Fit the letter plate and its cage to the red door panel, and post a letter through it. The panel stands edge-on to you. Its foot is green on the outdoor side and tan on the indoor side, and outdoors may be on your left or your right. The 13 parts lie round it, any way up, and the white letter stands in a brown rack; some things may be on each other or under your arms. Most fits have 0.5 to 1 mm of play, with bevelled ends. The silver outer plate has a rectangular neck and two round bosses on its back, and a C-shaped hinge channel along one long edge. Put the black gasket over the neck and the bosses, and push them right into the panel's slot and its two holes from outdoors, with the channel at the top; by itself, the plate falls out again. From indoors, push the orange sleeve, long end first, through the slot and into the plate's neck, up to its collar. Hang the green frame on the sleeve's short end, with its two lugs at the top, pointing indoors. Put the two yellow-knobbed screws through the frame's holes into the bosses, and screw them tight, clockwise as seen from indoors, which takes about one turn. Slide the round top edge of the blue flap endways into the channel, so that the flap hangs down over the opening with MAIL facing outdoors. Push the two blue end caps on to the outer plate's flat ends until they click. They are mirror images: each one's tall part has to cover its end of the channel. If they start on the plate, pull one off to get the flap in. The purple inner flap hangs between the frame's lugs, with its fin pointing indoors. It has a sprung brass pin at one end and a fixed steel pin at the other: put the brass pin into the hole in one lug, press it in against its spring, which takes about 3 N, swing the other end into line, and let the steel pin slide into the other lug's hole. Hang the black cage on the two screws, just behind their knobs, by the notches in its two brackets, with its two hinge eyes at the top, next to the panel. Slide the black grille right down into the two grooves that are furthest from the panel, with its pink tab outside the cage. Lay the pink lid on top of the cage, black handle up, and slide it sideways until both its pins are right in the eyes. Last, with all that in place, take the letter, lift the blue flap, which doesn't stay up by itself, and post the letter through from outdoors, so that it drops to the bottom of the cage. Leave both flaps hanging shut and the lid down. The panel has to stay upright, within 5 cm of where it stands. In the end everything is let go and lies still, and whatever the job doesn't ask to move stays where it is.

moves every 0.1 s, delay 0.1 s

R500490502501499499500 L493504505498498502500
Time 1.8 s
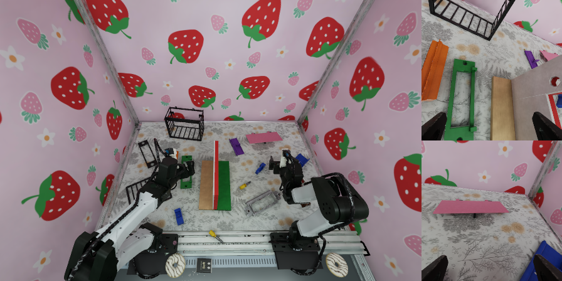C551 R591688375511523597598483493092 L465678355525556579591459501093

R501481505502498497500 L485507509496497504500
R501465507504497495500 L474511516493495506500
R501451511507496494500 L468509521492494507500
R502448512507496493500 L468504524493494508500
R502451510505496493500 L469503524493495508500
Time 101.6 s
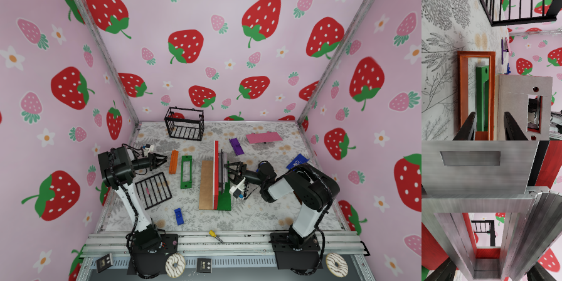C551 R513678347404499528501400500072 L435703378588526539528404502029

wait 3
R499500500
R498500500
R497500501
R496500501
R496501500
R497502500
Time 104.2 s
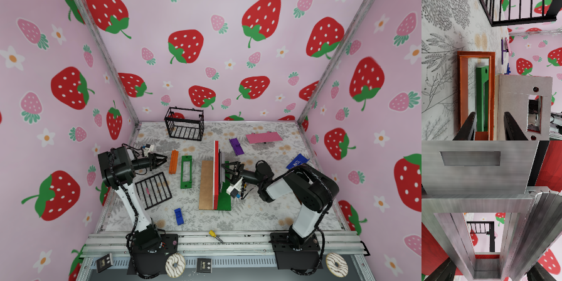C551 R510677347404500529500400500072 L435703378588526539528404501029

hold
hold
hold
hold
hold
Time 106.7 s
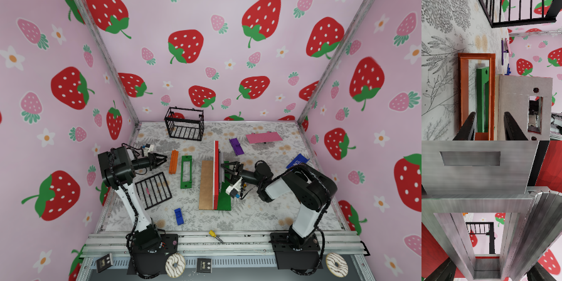C551 R509677347404499528501400500072 L435703379588526540528404501029

L512503500
L513503501
L513501502
L512499503501501499500
L512498502
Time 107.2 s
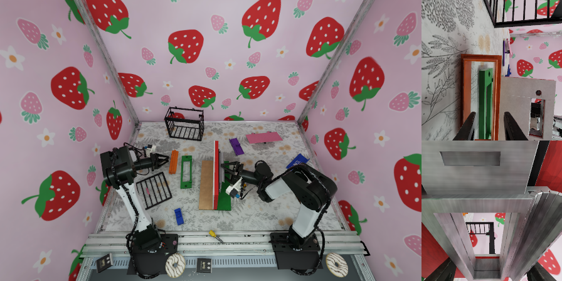C551 R509677347404499528501400500072 L437705380588526540527404503029

L512498502
L512499501
L512498502
L509496502
L507495501
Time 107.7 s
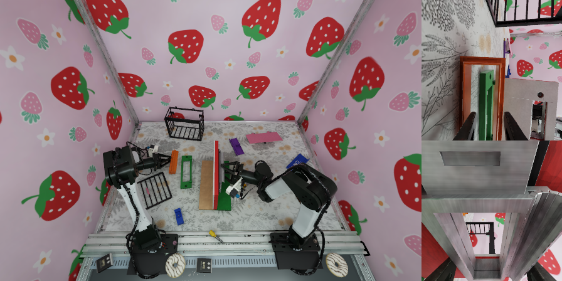C551 R509677347404499528501400500072 L440707381588526539527404504029

L505494500
L505494499
L505494498
L505494498
L505494498
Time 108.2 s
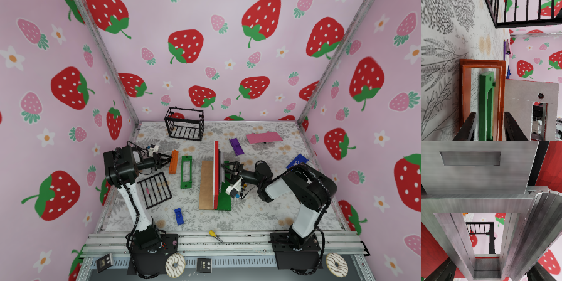C551 R509677347404499528501400500072 L440707381588526540527404503029

L505494498
L505494498
L505494498
L505494498
L503493500
L501493501
L500494501
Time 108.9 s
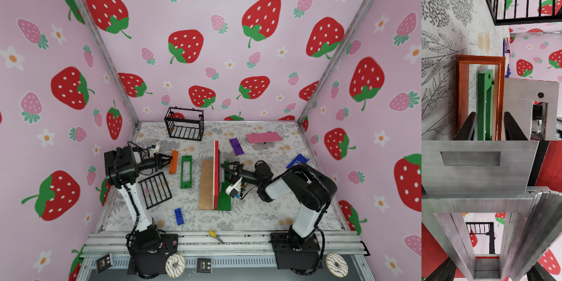C551 R509677347404499528501400500072 L441707380589525539526404503029

L500495501
L500495501
L500496501
L500496501
L500496501
L500495501
L500496501
L500496501
L500496501
L500496501
L500496501
L501495501502500500500
L502496501
L502497500
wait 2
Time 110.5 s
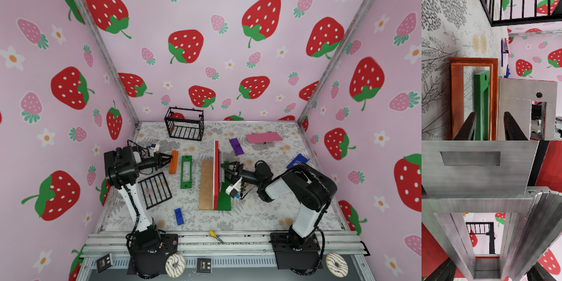C551 R509677347404499528501400500072 L442705381589525539526404501029

hold
L500500500500500499471
L500500500500500499471
L500500500500500500489
hold
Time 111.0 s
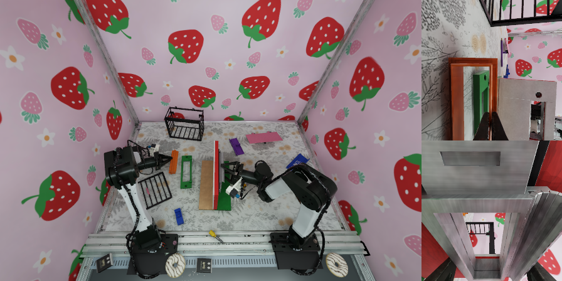C551 R509677347404499528501400500072 L442705381589524539526403501003

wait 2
L500492500
L500483500
L500475500
L500471500
L500480500
L500490500
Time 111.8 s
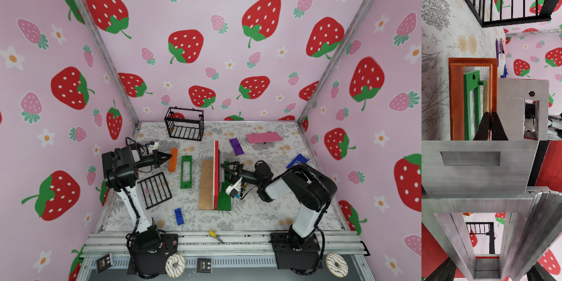C551 R509677347404499528501400500072 L442697381588524540527404500003

L499496502
L499498502
L499498503
L498498503
L499498503
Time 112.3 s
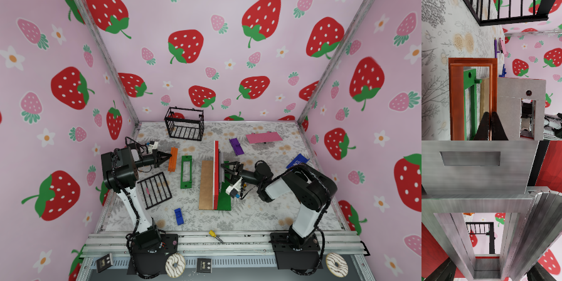C551 R509677347404499528501400500072 L442697380589524539526403501003

L498498504
L498498504
L498498504
L498498504
L498498504
L498498504
L499498503
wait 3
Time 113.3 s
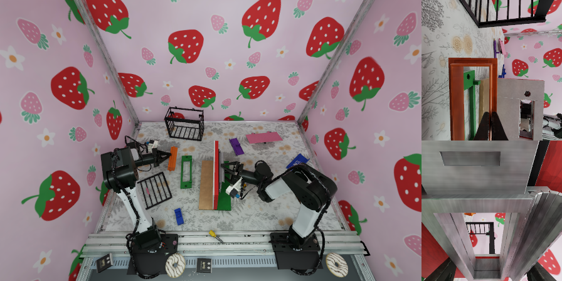C551 R509677347404499528501400500072 L442696381589524540526403501003

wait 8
L506498499
L513494499499501500499
L525487495
L533479492500501502499
L527479494501500503499
L525479496503498503499
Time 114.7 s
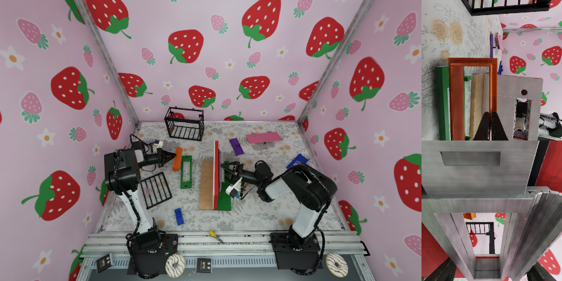C551 R509677347404499528501400500072 L451693378590524535524403504003

L526484495502496502499
L523490493501496501499
L525485494502496500499
L526482493504495499499
L520485494504495500499
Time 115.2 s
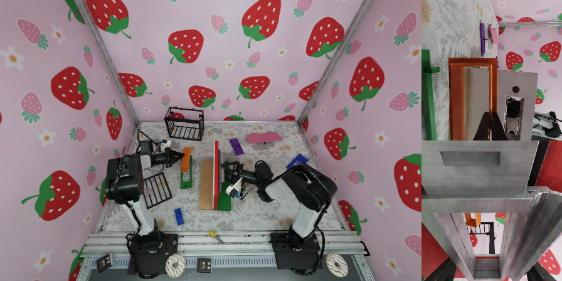C551 R509677347404499528501400500072 L463687373591523534523403505003

L521483491506495498499
L521482491507495497499
L516486491506495497499
L517482488507495496499
L517479486508495494499
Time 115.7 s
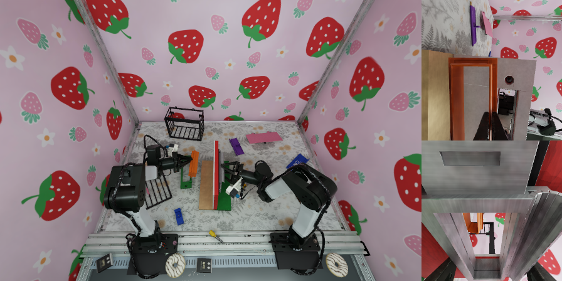C551 R509677347404499528501400500072 L475683365593518533517402506003

L513482487507495495499
L514479484508496493499
L512478484509495493499
L510480483508495493499
L511479486509496494499
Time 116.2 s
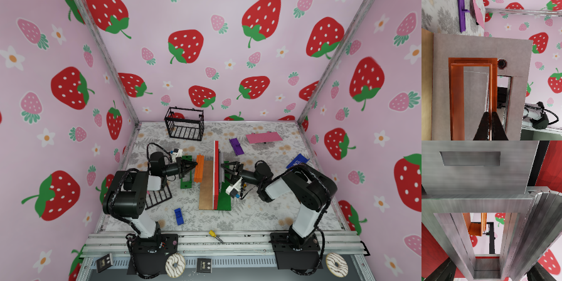C551 R509677347404499528501400500072 L481680356594511532509401508003

L509479491509495494499
L508481492509495495499
L507483493508494495499
L503484498508494496499
L503486501508494497499
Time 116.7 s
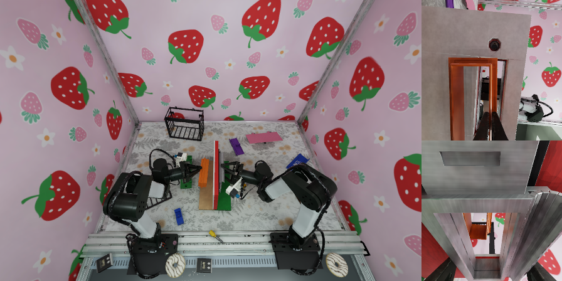C551 R509677347404499528501400500072 L487678349595505530503400507003

L503487504508493498499
L504490504508493499499
L504491504507493499499
L504492505507493499499
L502492505507494499499
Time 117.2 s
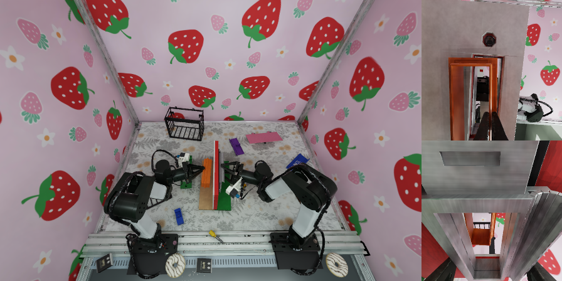C551 R509677347404499528501400500072 L490676349595504531502400506003

L499492506507494499499
L496492506506493499499
L496492506506493499499
L496492506506494499499
L496492505506494499499
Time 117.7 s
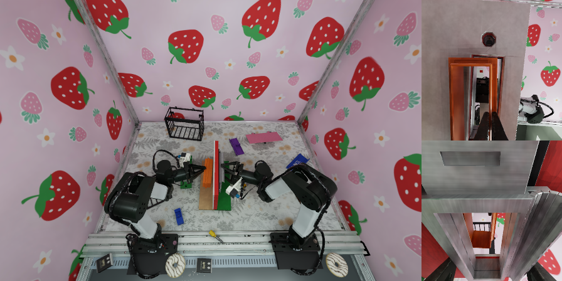C551 R509677347404499528501400500072 L491676349595504531502400506003

L496492505507494499499
L496492505507494499499
L496492505507495499499
L496492505507495499499
L496492505507495499499
L496492504507495499499
L496492504507495499499
L497493504506495499499
L497494503505495499499
L497495503505496499499
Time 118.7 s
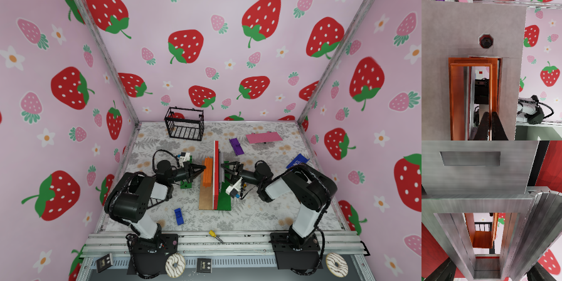C551 R509677347404499528501400500072 L491675349595503532502400504003

L497495503505496499499
L497495502505496499499
L497495502504496499499
L497496502504496499499
L497496502504496499499
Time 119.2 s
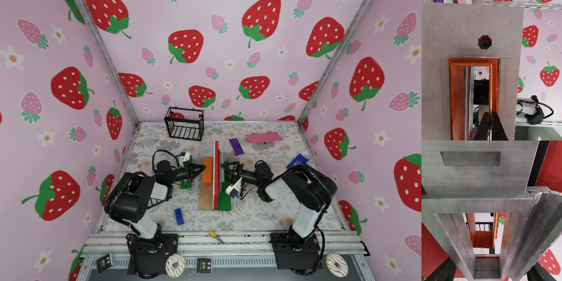C551 R509677347404499528501400500072 L491675349594502533501400504003

L497496502504496500499
L497496502504496500499
L497496502504496500499
L497496502504496500499
L497496502504497500499
L500495503504497500499
L503494502504498499499
L504493502504498499499
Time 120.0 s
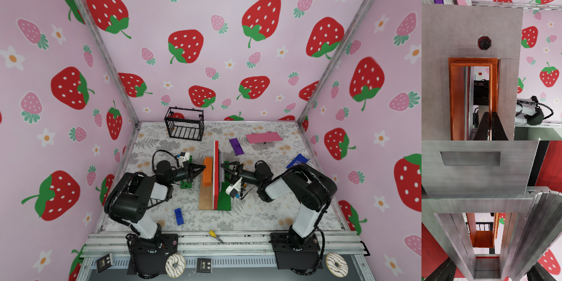C551 R509677347404499528501400500072 L491675350594502534501400504003

L502493503504498499499
L500493504504497499499
L499493504504497499499
L499493504504498499499
L499493504504498499499
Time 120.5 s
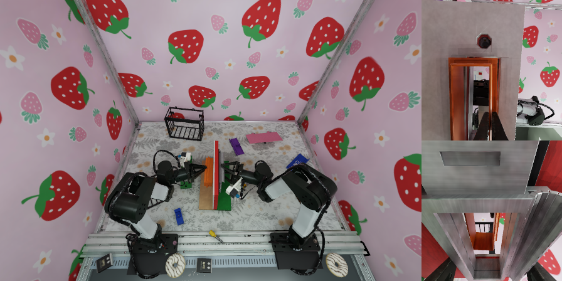C551 R509677347404499528501400500072 L492675349594502533501400504003

L499493504504498499499
L499493504504498499499
L499493504504498499499
L499493504504498499499
L499493503504498499499
L499494503504499499499
L500496502
L500497501
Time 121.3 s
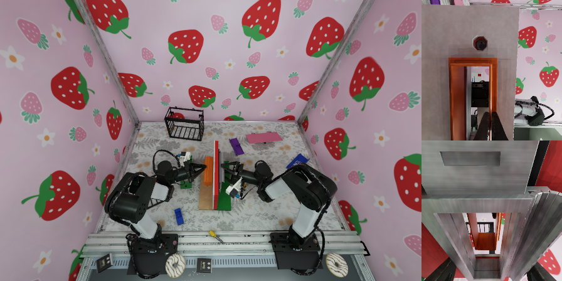C551 R509677347404499528501400500072 L492674350594501535501400501003

L500498501
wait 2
L502499501
L504499501
L506500501
L506499502
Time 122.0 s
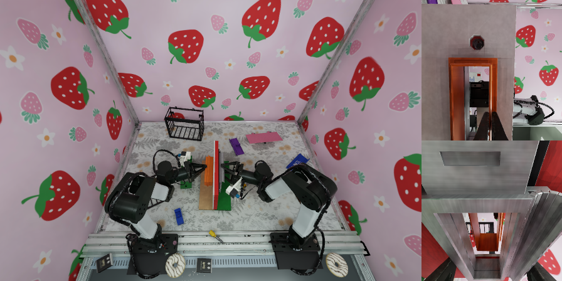C551 R509677347404499528501400500072 L493674349594501534501400500003

L504500503
L502500503
L501500503
L501500503
L501500502
L501500502
L501500502
L501500502
L501500502
L501500502
L500501502
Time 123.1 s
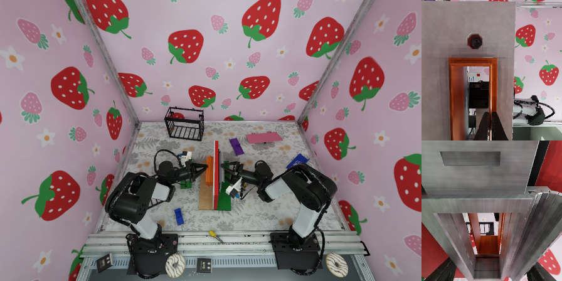C551 R509677347404499528501400500072 L494673350594500534500400499003

L500502501
hold
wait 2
L501501501
L503501501499499500499
L503501501
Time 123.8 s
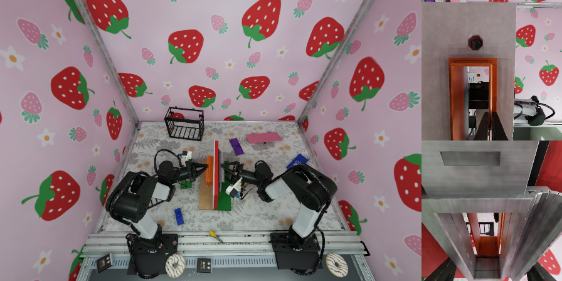C551 R509677347404499528501400500072 L494673350594500534500400500003

hold
hold
hold
hold
hold
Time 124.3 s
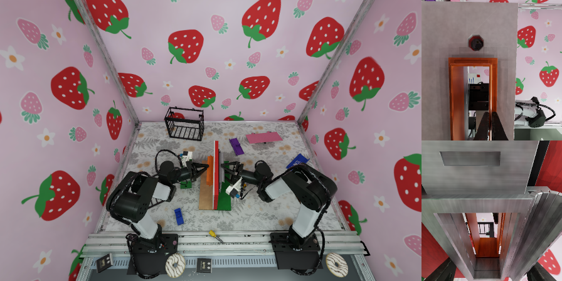C551 R509677347404499528501400500072 L495673350594500535500400500003

hold
L501500500
hold
L502500500
L503500500
L504500500
L503501500
L503501500
L503501500
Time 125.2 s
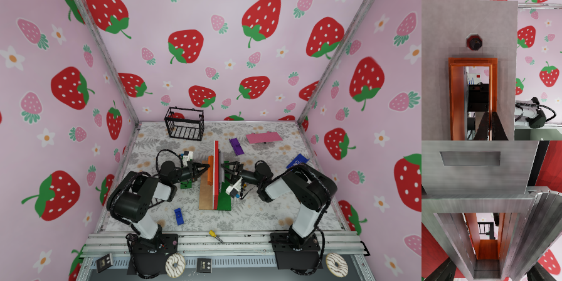C551 R509677347404499528501400500072 L496673350594500535500400500003

L504501500
L505501500
L507500501
L508500500
L506500501
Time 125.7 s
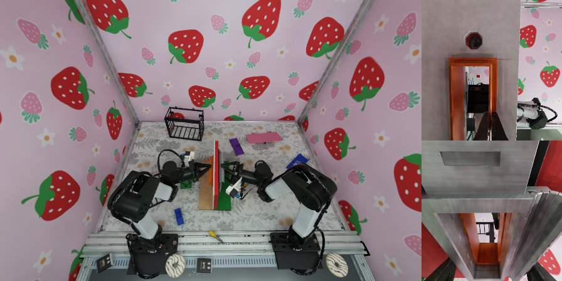C551 R509677347404499528501400500072 L498673350594500535500400500003

L503500501
L503500500
hold
hold
L501501498499501500527
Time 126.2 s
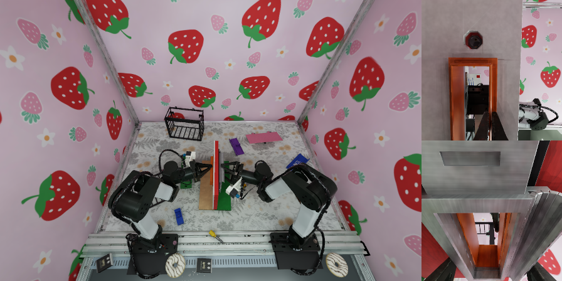C551 R509677347404499528501400500072 L499674350594500535500400500003

L501502495499503500527
L501503495499503501518
L500503496
L500503497
L500503497
L495503495
L489503493
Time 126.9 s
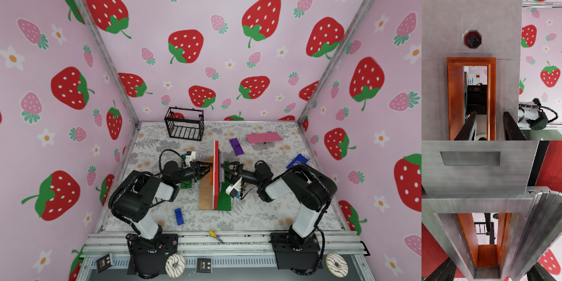C551 R509677347404499528501400500072 L499673350594500535500400500028

L482504489
L476504486
L472505488498498504500
L473504492498495507500
L477508499497492512500
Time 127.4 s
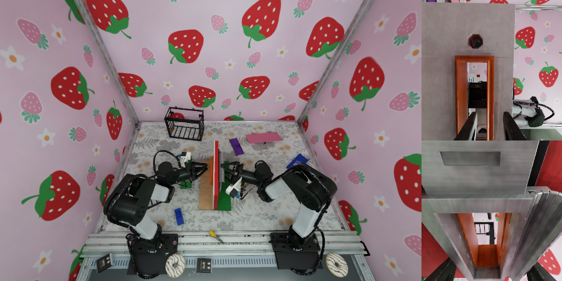C551 R509677347404499528501400500072 L491672349593501538501400499028

L480517503494489516500
L482529507490487520500
L481533511489486523500
L479534511489486526540
L478536508490487527540
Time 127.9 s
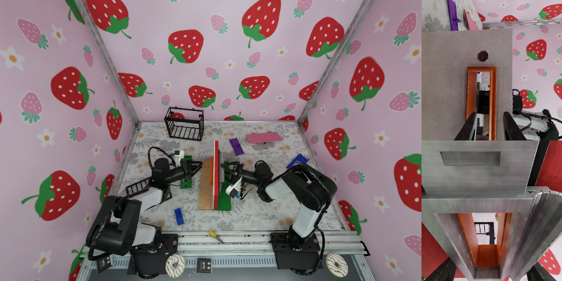C551 R509677347404499528501400500072 L486673352585517549518402502037

L478538503490490529540
L478538500489492529525
L478536499490494530516
L479533496490496530500
L479531494491499530500
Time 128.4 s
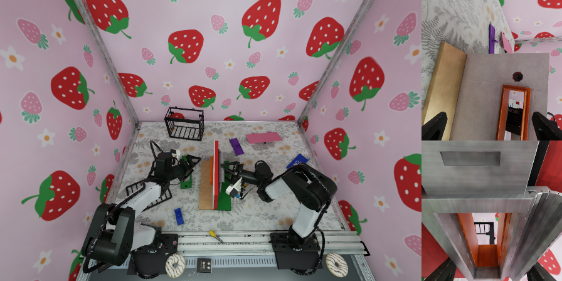C551 R509677347404499528501400500072 L479681357568546557546412515092

L478530494490500530500
L478531493489502530500
L478532492488503531500
L478531491488504531500
L478528491488505530500
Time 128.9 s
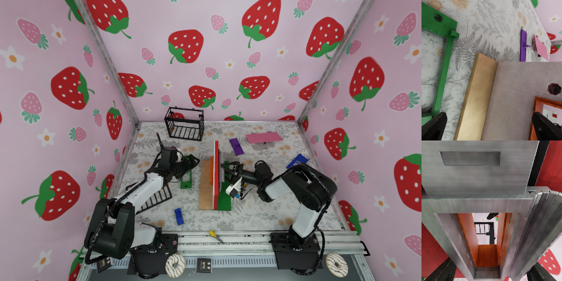C551 R509677347404499528501400500072 L474688359549569553572433521092

L478526492488507530500
L477525492487508529500
L478524492487509529500
L478523491487509529500
L479522491486510529500
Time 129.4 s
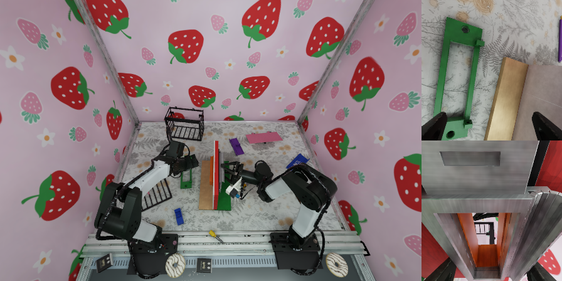C551 R509677347404499528501400500072 L470693362527586543590461520092

L479521492486511529500
L479522493486510527500
L480523491487509524500
L482520489488507520500
L484518488490505514500
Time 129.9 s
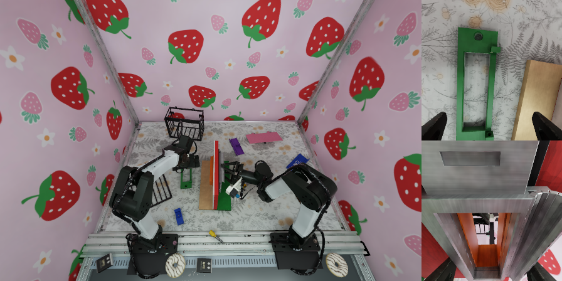C551 R509677347404499528501400500072 L466699365506594533599489512092

L486515488492503509500
L488514488493502507500
L490515489494502505500
L490516489494501505500
L491517490494501504500
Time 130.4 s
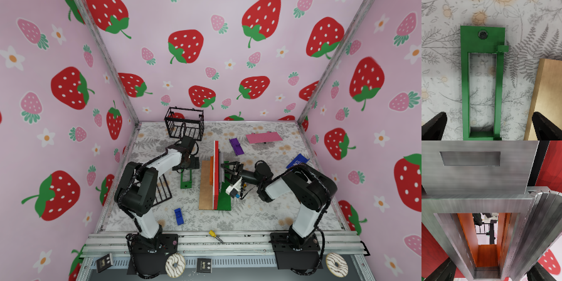C551 R509677347404499528501400500072 L465703366501595531600496509092

L491516488494501504500
L491514487494501504500
L491512486494501504500
L490512485493500504500
L490512484493500504500
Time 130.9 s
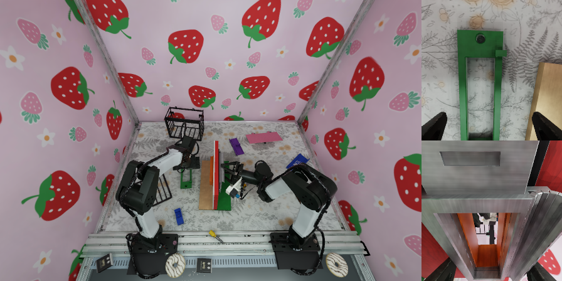C551 R509677347404499528501400500072 L466704367501595532600496508092

L491511484493500504500
L491510484493500504500
L491510485493500504500
L491510485493500504500
L491510485493500503500
L492510485493500503500
L492509485493500503500
L492509485494500503500
L492509485493500503500
L492509485494500503500
L492509485494500503500
L492509485494500503500
L492509485494500503500
L492508486494500503500
L493507487494500503500
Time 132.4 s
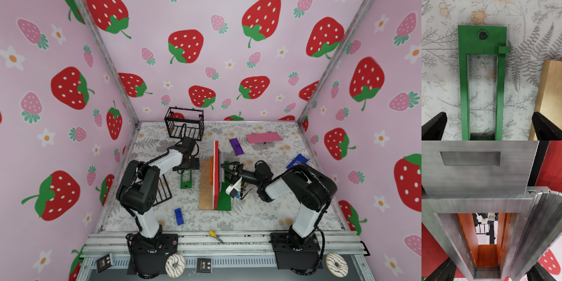C551 R509677347404499528501400500072 L465705366500595530600498508092

L494505489495500503500
L494505490495500502500
L494505490496500502500
L494505491496500502500
L494505491496500502500
L494505491496500502500
L493506491496500502500
L492507492495500502500
L492507492496500502500
